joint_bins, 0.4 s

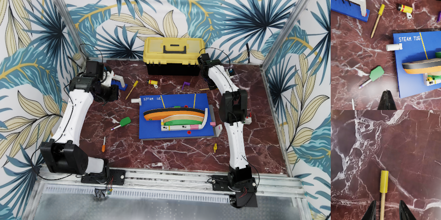R joints 15 143 131 -67 34 89, 527 -254 67, 27 -49 -83, -95 -26 -16, 29. L joints -2 76 78 -64 13 -7, 312 259 224, 42 -22 -88, -2 -97 24, 0. Camera -179 10 979, 50 2 -87, 5 -100 1

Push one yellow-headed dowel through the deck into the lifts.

124 130 114 149 132 119 77 128 128 128 128 127 128 0
